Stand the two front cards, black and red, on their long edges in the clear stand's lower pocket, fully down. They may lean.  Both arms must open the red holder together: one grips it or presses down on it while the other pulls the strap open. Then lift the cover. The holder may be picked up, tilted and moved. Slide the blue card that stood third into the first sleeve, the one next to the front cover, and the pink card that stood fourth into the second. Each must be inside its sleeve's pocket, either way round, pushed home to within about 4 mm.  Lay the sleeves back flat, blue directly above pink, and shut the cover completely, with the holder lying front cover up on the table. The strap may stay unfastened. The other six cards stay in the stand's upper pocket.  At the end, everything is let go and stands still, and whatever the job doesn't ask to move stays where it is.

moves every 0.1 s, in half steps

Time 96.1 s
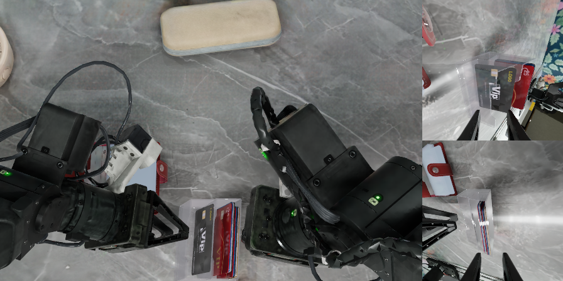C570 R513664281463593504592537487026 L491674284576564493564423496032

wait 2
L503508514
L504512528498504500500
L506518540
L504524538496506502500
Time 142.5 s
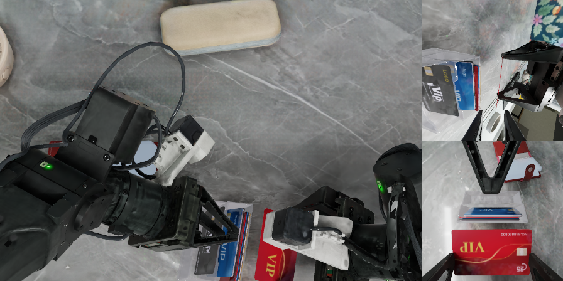C570 R522670278428568513518500598084 L507661281580557485558418495025

R490492495501500518500 L528496502506500498500
R490492495501500518500 L528498504506498498500
R492494496501500514500 L522500505506498498500
R494496498501500512500 L516500507506498500500
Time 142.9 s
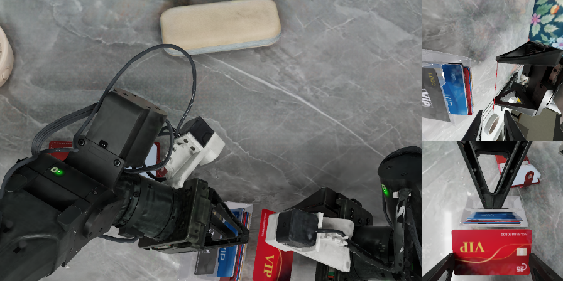C570 R521669278424564513517500599084 L509660281581557485557418495025

R496498500500500508500 L510502507
R498500498500500508500 L510504505
R498502498498500506500 L510502505
R498502496 L510502505
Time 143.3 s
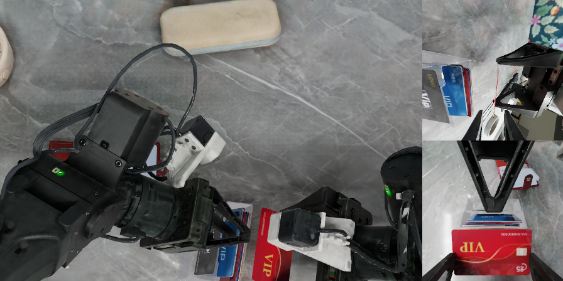C570 R521668278423562513517500599084 L510660281581557486557418495025

L508502504
L504502504
L502502504
hold
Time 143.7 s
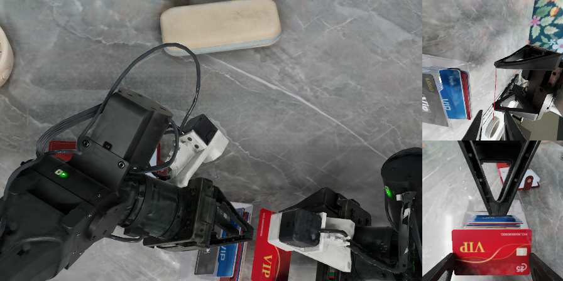C570 R520668278422561513517500599084 L511660281581558487557418493025

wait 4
L506506496
L510508495
L514512493500500500495
L514516493498500500495
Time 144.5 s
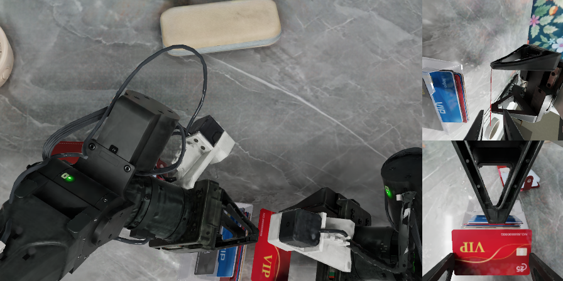C570 R520668278422561513517500599084 L512660281581557487557418492023

L512522495
L512522495
L508522496
L508522496
